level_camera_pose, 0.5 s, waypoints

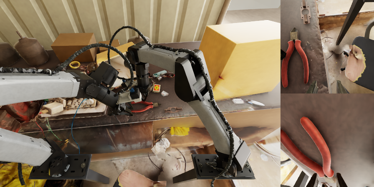R 23 516 383, 10 96 -27, 31 23 92, 28. L -42 463 273, 67 74 -5, -5 -2 -100, 29. Camera 557, 0 78 62, 100 0 0
R506629346510596473531523592028 L490616318567574495495498400029

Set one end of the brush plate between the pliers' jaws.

R512621342516596478521518596028 L490616318567574495495498400030
